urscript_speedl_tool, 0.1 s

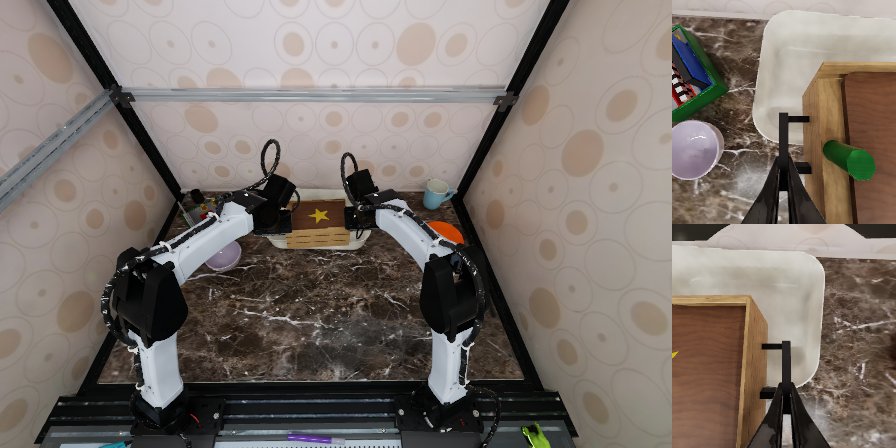R 74 641 536, -8 85 52, 99 3 10, 8. L -173 634 512, -8 85 53, 99 3 10, 8. Camera 795, 1 77 64, 100 -1 0

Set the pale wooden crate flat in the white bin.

speedl(in_tool([0.081, -0.012, 0.065, -0.09, 0.01, 0.14]), a=5) # right
rq_move(255) # right
speedl(in_tool([0.114, -0.012, 0.089, -0.09, 0.01, 0.13]), a=5) # left
rq_move(255) # left
